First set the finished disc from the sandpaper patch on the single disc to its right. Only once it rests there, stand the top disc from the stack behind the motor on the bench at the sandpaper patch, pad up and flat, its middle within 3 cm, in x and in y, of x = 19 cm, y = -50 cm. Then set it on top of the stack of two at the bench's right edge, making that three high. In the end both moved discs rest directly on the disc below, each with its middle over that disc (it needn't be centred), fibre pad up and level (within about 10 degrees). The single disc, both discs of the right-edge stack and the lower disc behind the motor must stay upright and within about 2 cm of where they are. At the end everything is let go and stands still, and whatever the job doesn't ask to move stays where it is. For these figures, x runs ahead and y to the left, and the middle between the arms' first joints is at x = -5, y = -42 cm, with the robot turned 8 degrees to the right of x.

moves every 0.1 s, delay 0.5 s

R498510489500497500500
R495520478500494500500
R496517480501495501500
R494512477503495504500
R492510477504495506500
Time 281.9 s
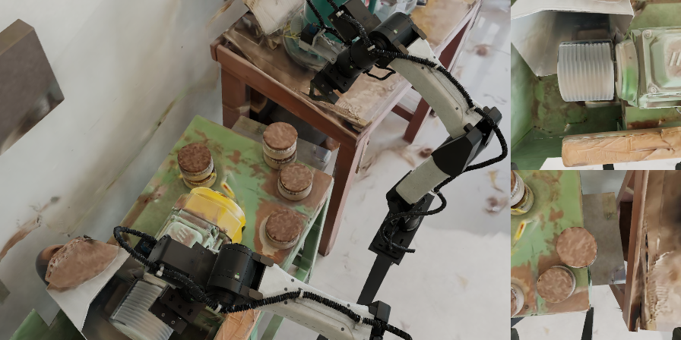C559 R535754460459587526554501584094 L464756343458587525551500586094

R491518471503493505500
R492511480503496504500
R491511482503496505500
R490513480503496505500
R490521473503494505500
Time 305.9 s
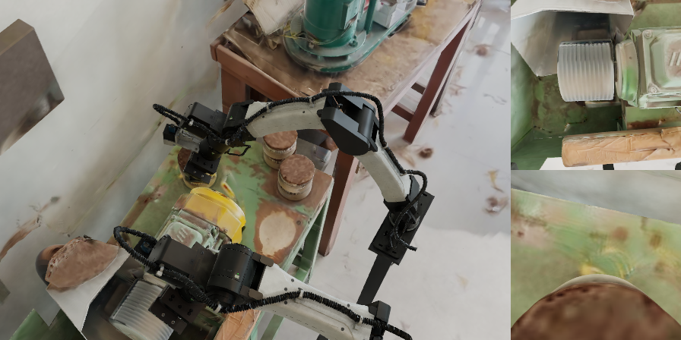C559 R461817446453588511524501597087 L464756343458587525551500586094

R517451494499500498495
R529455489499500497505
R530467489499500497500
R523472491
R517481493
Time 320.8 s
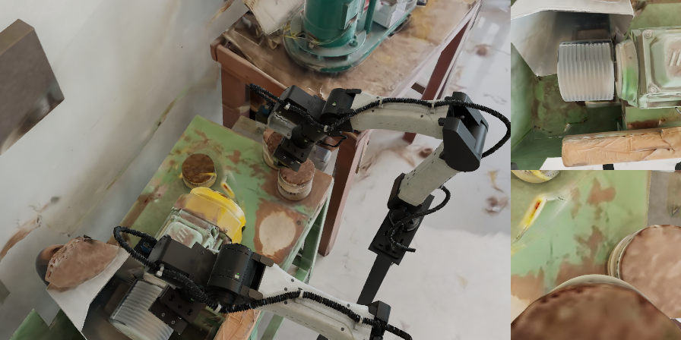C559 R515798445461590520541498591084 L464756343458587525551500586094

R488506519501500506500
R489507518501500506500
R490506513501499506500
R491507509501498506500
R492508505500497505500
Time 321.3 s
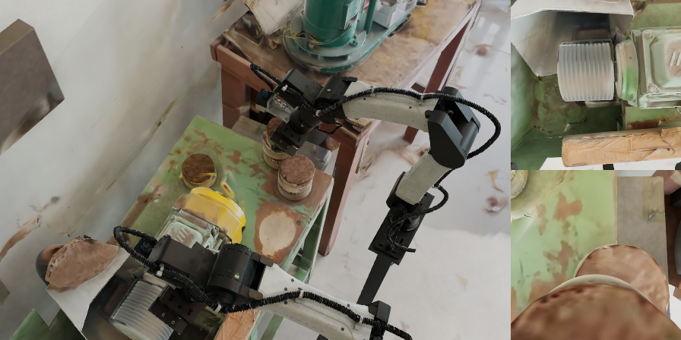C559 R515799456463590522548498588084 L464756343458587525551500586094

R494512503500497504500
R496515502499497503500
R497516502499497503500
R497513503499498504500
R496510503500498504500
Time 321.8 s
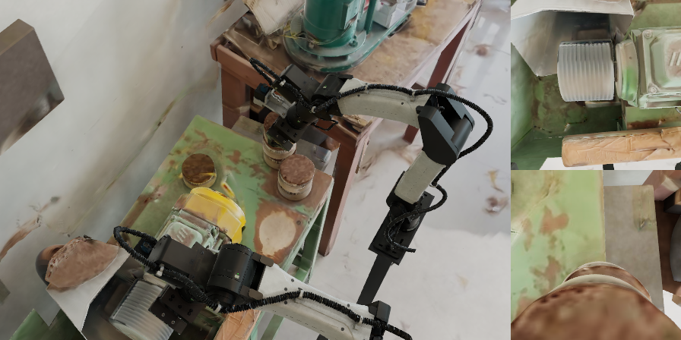C559 R513801460461589525550498586084 L464756343458587525551500586094

R496506502500498504500
R496505502500497504500
R497505501499497503500
R497506501499497503500
R498506501499498503500
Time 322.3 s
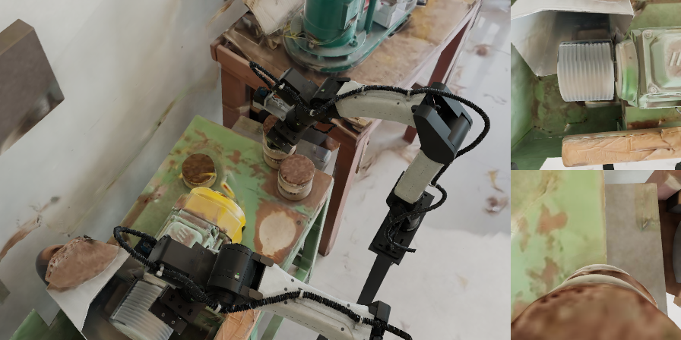C559 R513804461461589524550498587084 L464756343458587525551500586094

R498506501499498503500
R498505501499498503500
R498505501499498503500
R498505501499498503500
R498505501499498503500
R498505501499498503500
R498505500499498503500
R498504500
R500503499
R501504499
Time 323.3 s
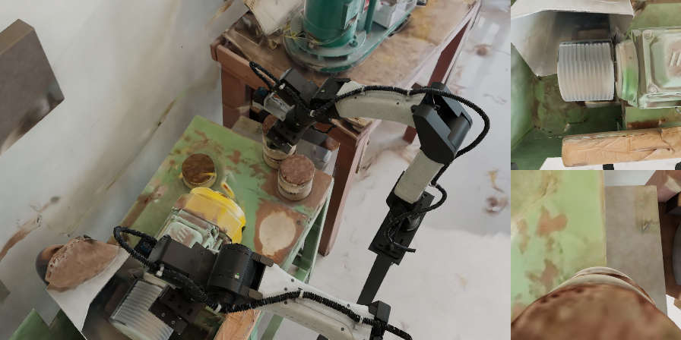C559 R512805461460588524550498587084 L464756343458587525551500586094

R501504499
R501504498
R502504498
R502504499
R502504498
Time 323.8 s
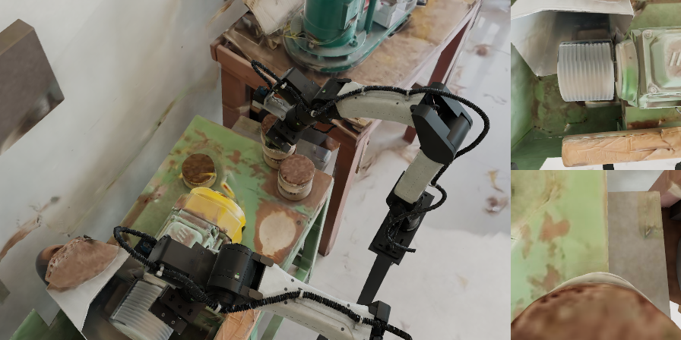C559 R511805461457587524549500587084 L464756343458587525551500586094

R502504498
R501504499500499499514
R500504500500500499510
R501493500500500499508
R502483499
R504466498
R506450497
R515442493
R527441487
R537449482
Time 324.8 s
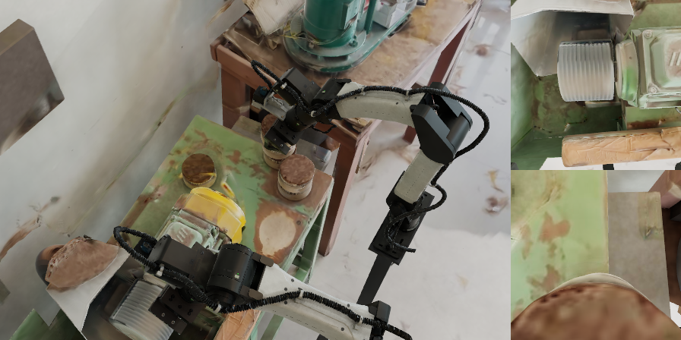C559 R511805461457587523549500587093 L464756343458587525551500586094

R541457480498499497500
R539468480497499497500
R536473481497499497500
R529477483498499497500
R524478485
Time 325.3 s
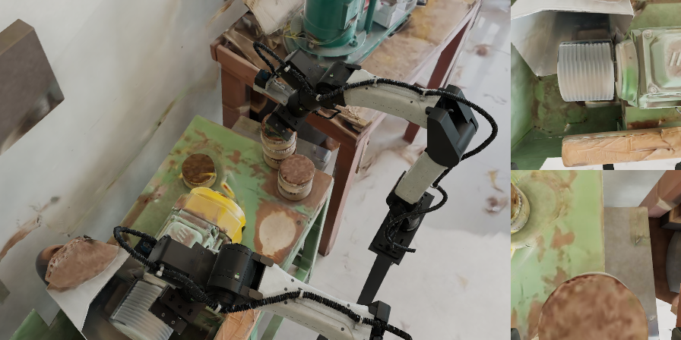C559 R513788461455586525549500587093 L464756343458587525551500586094

R517483488
R513487491
R509490493
R508489494
R507489495
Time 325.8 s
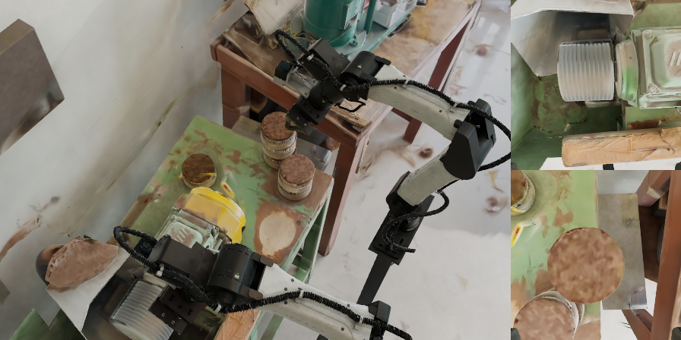C559 R523778457457587524549500587093 L464756343458587525551500586094

R506488495
R506488495
R506488495
R506488495
R506488495
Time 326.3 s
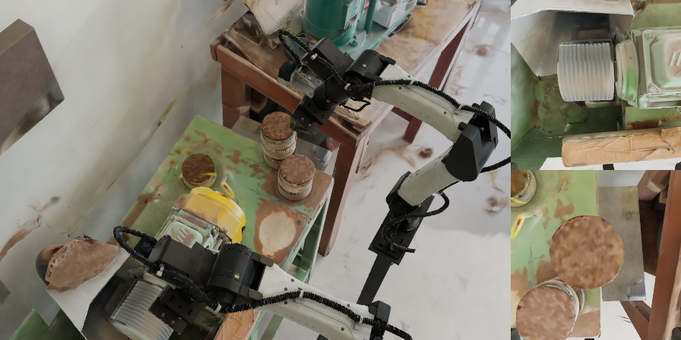C559 R526777456458588523549500587093 L464756343458587525551500586094

R506488495
R505490495
R504493497
R502498498
hold
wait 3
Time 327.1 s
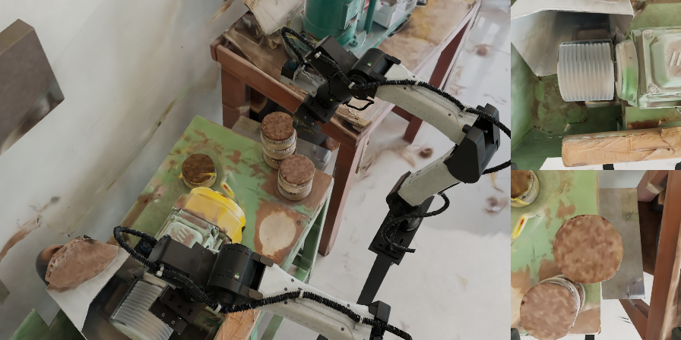C559 R527775455457587524548500587093 L464756343458587525551500586094

hold
hold
hold
hold
hold
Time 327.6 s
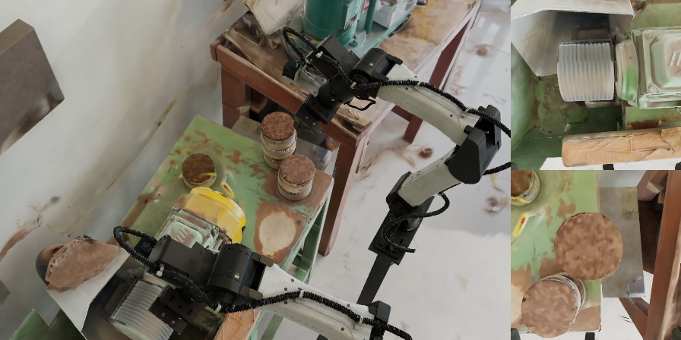C559 R527774455457587524548500587093 L464756343458587525551500586094

hold
hold
hold
hold
hold
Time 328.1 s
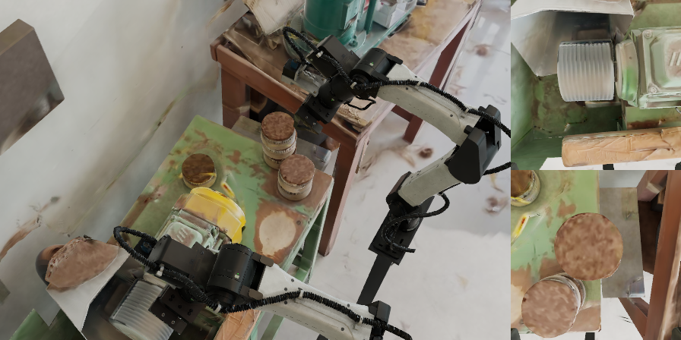C559 R527774455457587524548500587093 L464756343458587525551500586094

done
